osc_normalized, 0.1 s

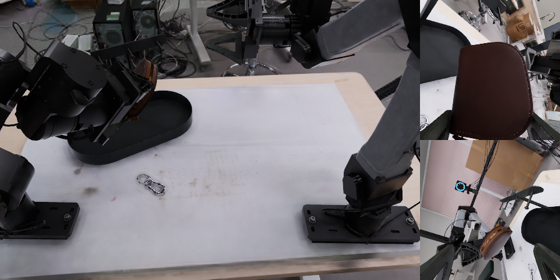R 277 -38 248, 1 100 0, 41 -1 -91, 92. L 128 97 192, 76 -47 -44, 7 -62 78, 84. Camera -326 -36 550, 71 0 -71, 1 -100 1

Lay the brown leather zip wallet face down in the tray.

[0.001, -0.003, -0.003, -0.018, -0.106, -0.011, -1.00, -0.002, 0.048, -0.047, 0.103, 0.031, 0.013, -0.40]
